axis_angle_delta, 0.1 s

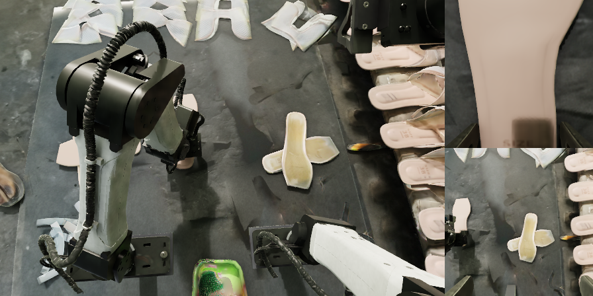R 268 -232 503, 47 -2 -88, 0 -100 2, 94. L 295 78 17, 34 1 -94, 1 -100 0, 72. Camera 46 -8 749, 30 -5 -95, -6 -100 3

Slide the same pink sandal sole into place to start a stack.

right position: 0.0 0.0 0.0
left position: -0.1 0.0 -0.1; rotation: -0.03 1.00 -0.02 0.3; gripper: 6.1
